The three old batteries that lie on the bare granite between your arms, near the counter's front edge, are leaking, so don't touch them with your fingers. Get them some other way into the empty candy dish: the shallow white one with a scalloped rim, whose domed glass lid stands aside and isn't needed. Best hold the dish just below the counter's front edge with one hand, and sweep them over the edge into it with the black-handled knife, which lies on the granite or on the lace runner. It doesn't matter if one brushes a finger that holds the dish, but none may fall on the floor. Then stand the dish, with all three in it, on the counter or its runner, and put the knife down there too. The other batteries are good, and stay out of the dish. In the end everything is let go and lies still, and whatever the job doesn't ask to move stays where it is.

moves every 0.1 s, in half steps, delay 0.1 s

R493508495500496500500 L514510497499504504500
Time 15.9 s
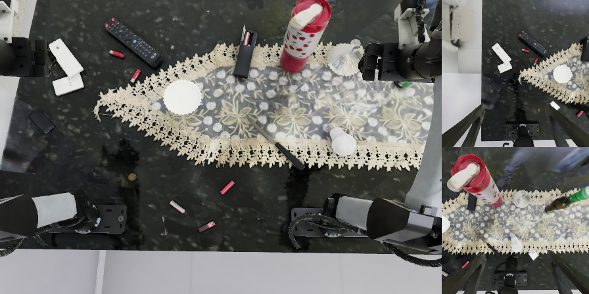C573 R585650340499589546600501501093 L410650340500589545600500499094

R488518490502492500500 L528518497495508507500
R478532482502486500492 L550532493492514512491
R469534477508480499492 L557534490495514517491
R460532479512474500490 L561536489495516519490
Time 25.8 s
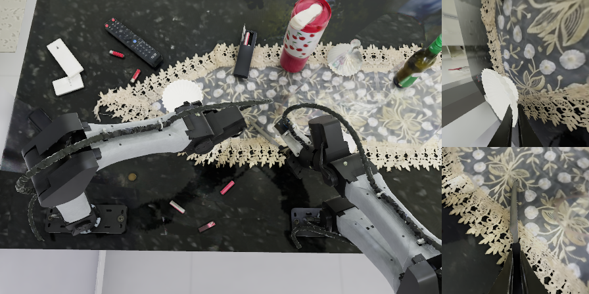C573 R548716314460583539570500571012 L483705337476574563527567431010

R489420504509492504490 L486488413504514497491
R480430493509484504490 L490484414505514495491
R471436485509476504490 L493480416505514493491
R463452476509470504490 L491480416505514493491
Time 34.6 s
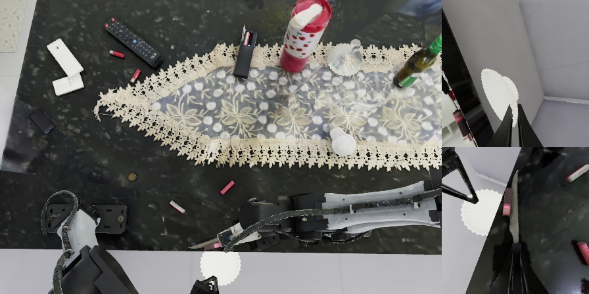C573 R521720263451587489464491593012 L502736234531578555470562428010

R512498445482498501490
R510482453482496501490
R507466462482496501490
R503438471480496504490
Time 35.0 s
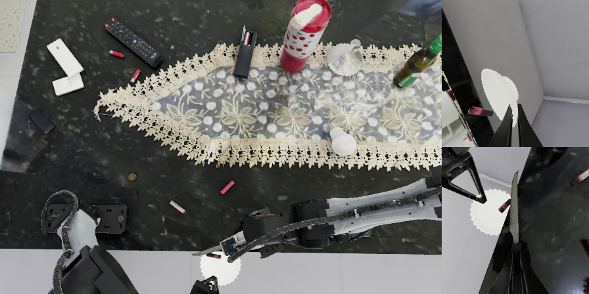C573 R522720260451587489465491593012 L502736234531578555470562428010

R493410473481496508490
R484392481480504514490 L492502501
R475378486479512520490 L488502500
R478404500480526522490 L467502500
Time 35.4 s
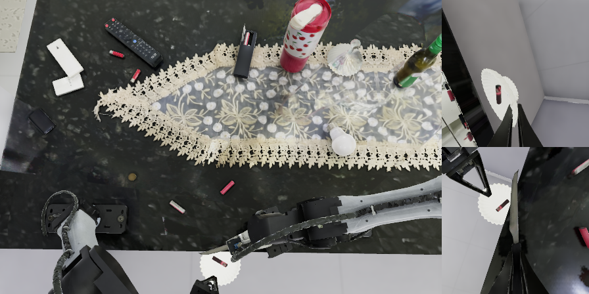C573 R527713260457590490466494594012 L501736235531578555469563428010

R482430515481538520490 L451500497
R485454527483546519490 L438496495
R479458532484550521490 L437488487495498495491
R476458533484552525490 L454484484493496493491
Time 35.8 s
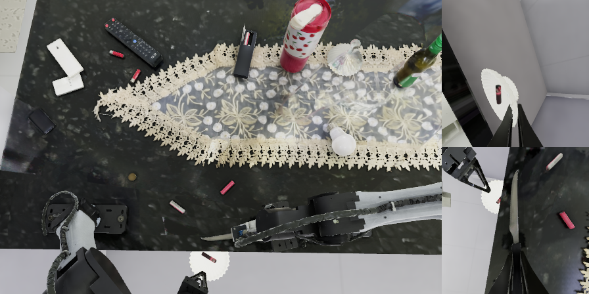C573 R530708264456590497483495599012 L493738237529577557467564431010

R476460535485554527490 L467488486493494493491
R476462535487554527490 L480490491493494495491
R476466537487554527490 L487492494494494499491
R474466537487554529490 L491492494494496499491
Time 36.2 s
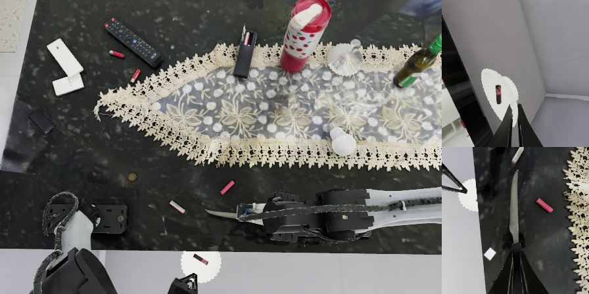C573 R532707270455589508507495600012 L489737235531576557468565430010

R475468539489554528490 L494492491494496499491
R475466539489554530490 L494492491494498499491
R475464541489554530490 L494492491494498499491
R473466544492554532490 L495492493
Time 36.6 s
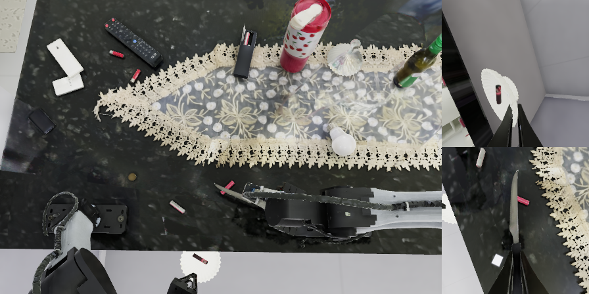C573 R535707278458588522537495593012 L489737236531576556470564430010

R473466544492554532490 L493498495
R470486538494548532490 L494502499
R470506534494544532490 L494502501
R461524519496530531490 L496502501
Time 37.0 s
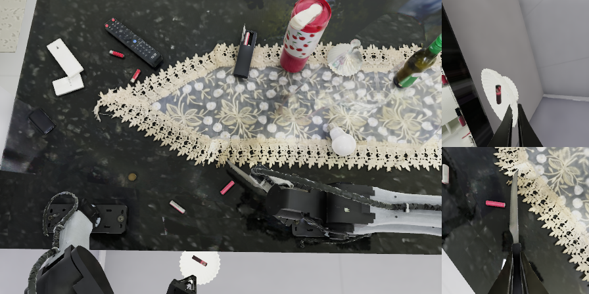C573 R537707285463587532558495581012 L489736234532577555471563428010

R449522509496518533490
R438512503497508537490
R431494500497504539490
R428488495494500536490
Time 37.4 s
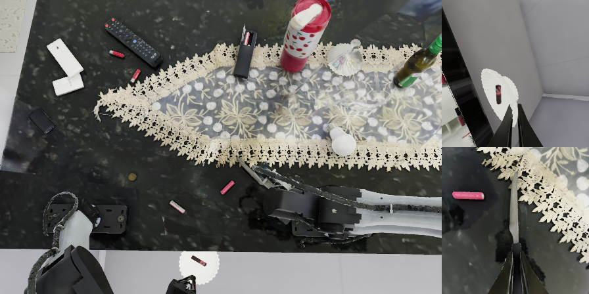C573 R540717287470588537568492573012 L488736234531578555470563428010

R433490492491498528490
R439494489490498522490
R445496486489498520490
R452496482487496519490
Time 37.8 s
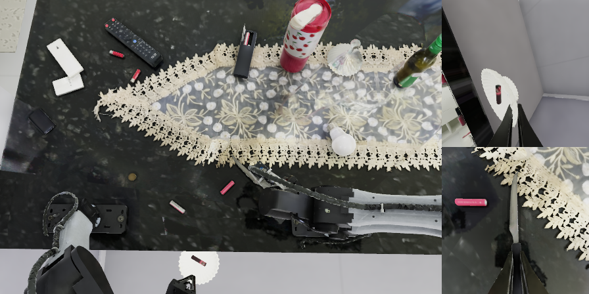C573 R537719288468587538569493572012 L488736235531578555470563428010

R457500477484494513490
R460502471481492508490
R461506466478492502490
R461500466479492506490
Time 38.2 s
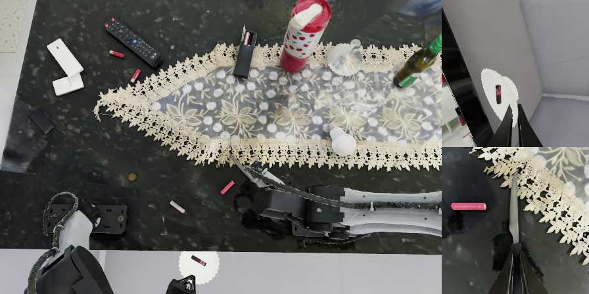C573 R535720289471587539569491572012 L488736235531578555470563428010

R462496468480492512490
R466496468481492516490
R468496467481492516490
R468496467481492516490
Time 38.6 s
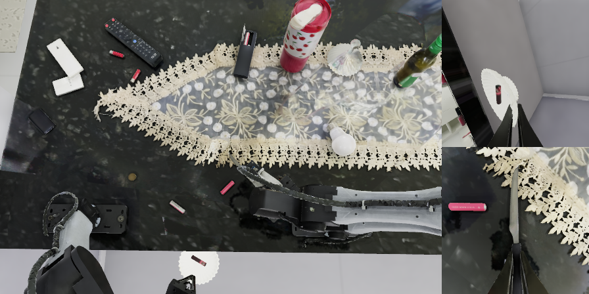C573 R535720289474588539569489572012 L488736235531578555470563428010

R468496467481492516490
R470498467480492514490
R470498469480492514490
R462496460478492512490
R454494451476492511490
R447492445475492509490
R445490443473494507490
R445490445473490507490
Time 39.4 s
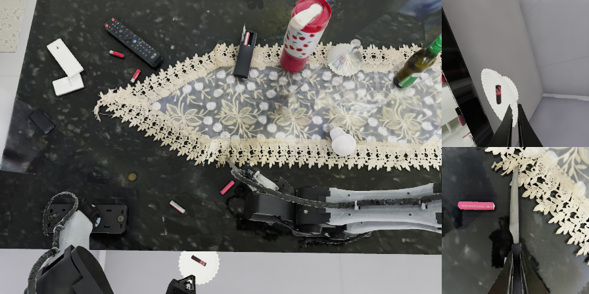C573 R532720286475590537568489573012 L488736235531578555470563428010

R444488447473484507490
R446488447475476507490
R445490445475468509490
R445490443477464508490
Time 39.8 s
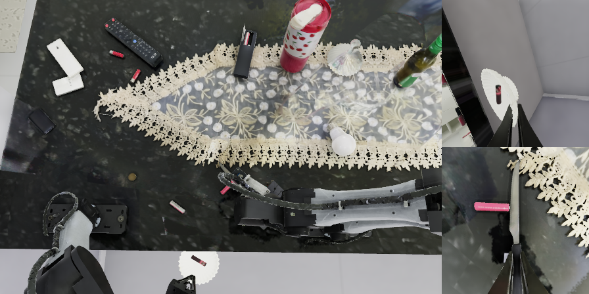C573 R529720283477592533565489576012 L488736235531578555470563428010

R441490444479462510490
R440490440479460510490
R440490440480458512490
R448492449478464514490
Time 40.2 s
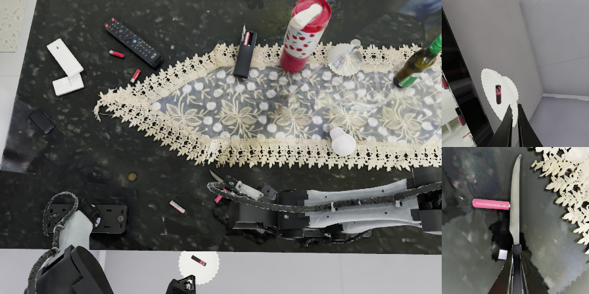C573 R526720280477593529554488584012 L488736235531578555470563428010

R456492459478470514490
R468494467479476516490
R474494470477480516490
R481496473477484518490
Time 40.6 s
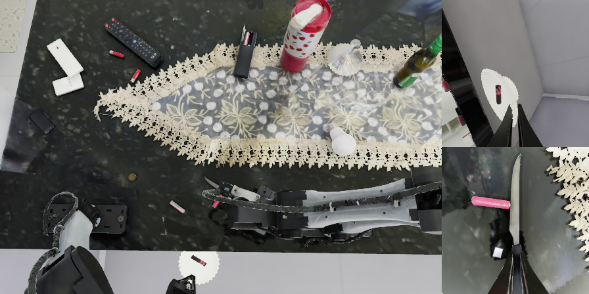C573 R525720279476594526544487589012 L488736235531578555470563428010

R487496472479486516490
R491496473482486513490
R495496474484486511490
R500498476486488511490
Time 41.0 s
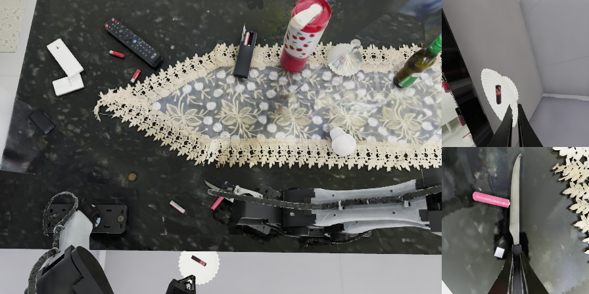C573 R526720279472594521541492591012 L488736235531578555470563428010

R498498478487488508490
R494496481487490508490
R490496481489492506490
R491496483489494506490
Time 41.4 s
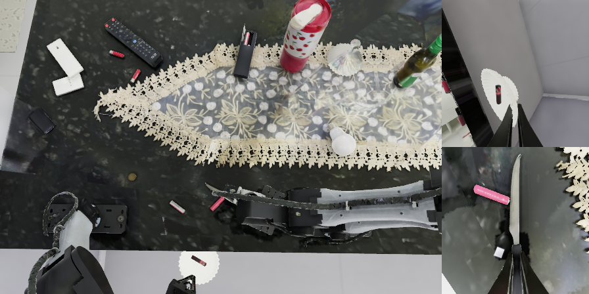C573 R527720278470593519538493592012 L488736235531578555470563428010

R489496484489494508490
R489496484489496508490
R489496484489496508490
R490498488491496506490
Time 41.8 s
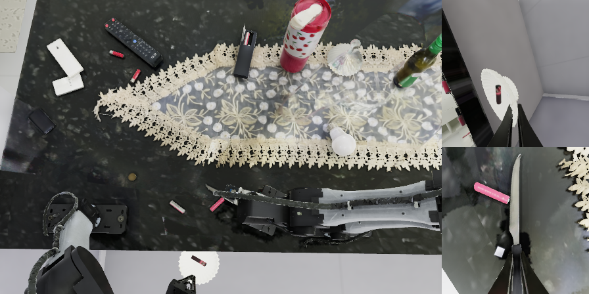C573 R528720277470594517537495593012 L488736235531578555470563428010

R490498492493498505490
R491498494497498505490
R491496494
R491496498
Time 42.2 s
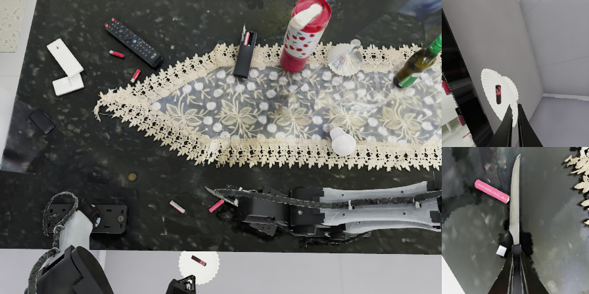C573 R528720276469594514536498593012 L488736235531578555470563428010

R492496499
R494496501
R494496503
R494496503
R494498503
R494496503
R494496503
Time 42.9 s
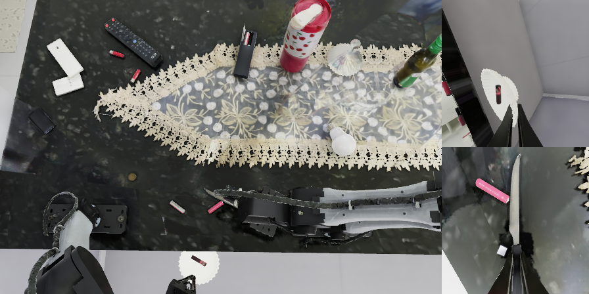C573 R527720276468594513536499593012 L488736235531578555470563428010

R495498505
R495498505
R497498505
R499498504
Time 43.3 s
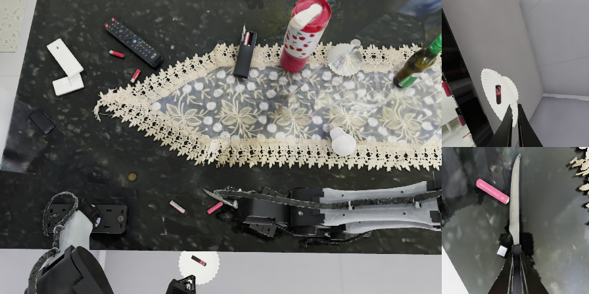C573 R527720275467594513535500594012 L488736235531578555470563428010

R499498504
R499498504
R498498500499496496490 L516498501
R496496499499490494490 L531498500
R495494495499484492490 L549498501
R495494493497478492490 L560496507
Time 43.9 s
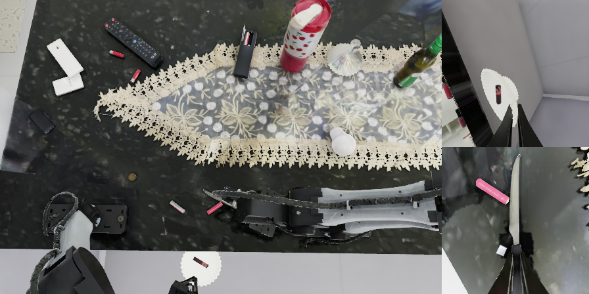C573 R526720276468594513534499594012 L490736233531578554470562428010

R496496489497476492490 L561496509
R497496484497474492490 L556496508
R499498482495472495490 L536498506
R498498480495470495490 L517498505
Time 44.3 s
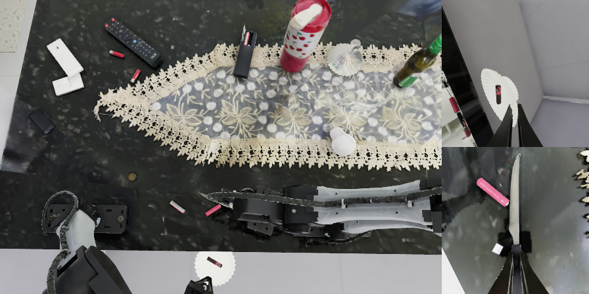C573 R525720276469594511526497597012 L499736234531578554470562428010

R500498480495470495490 L505500505
R498498480495470495490 L505500503
R498498480495470495490 L503500504
R498496480495470497490 L505500503
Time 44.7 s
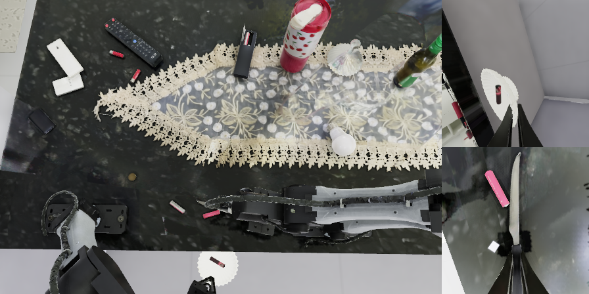C573 R525720275469595508514496599012 L500736234531578555469563428010

R500496478495470497490 L505500503
R500496478495470497490 L505500503
R501496473495474497490 L503500504
R501496471495478497490
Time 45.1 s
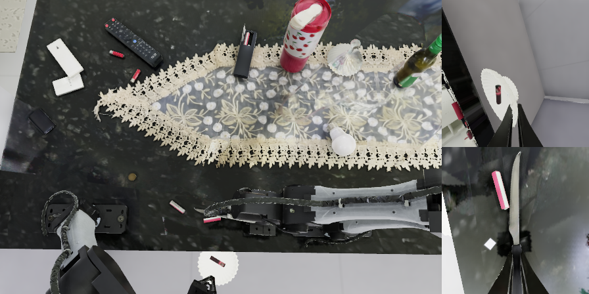C573 R524720273469595505504496600012 L500736234531578555469563429010

R501496471493482497490
R500496469493486497490
R502496469495490497490
R502496469495492497490
